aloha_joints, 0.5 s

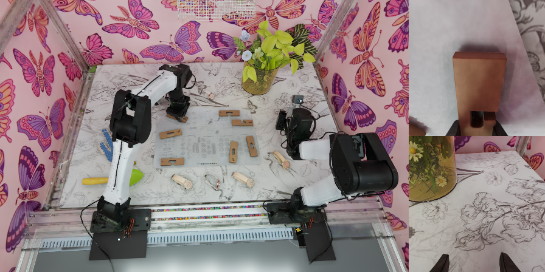R joints 1 86 20 42 12 3, 375 -335 82, 89 -20 -41, -20 -98 3, 46. L joints -25 138 116 -70 4 -91, 413 101 16, -6 -6 -100, 92 -40 -3, 28. Camera -130 30 825, 48 -3 -88, -4 -100 1
[-0.433, 2.409, 2.032, -1.218, 0.068, -1.592, 0.29, 0.015, 1.506, 0.352, 0.731, 0.217, 0.049, 0.49]

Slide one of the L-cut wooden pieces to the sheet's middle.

[-0.524, 2.421, 2.058, -1.262, 0.102, -1.171, 0.16, 0.015, 1.506, 0.352, 0.731, 0.217, 0.049, 0.48]
